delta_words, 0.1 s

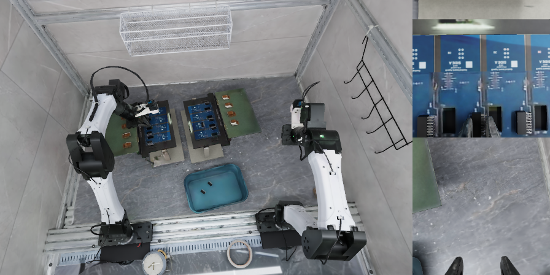R 293 729 405, 2 83 56, 100 -1 -2, 32. L -270 841 522, 47 88 8, 21 -2 -98, 12. Camera 973, -1 88 47, 100 1 0

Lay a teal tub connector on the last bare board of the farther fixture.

R right 0 open 1 L right 0 tipaway 0 close 7
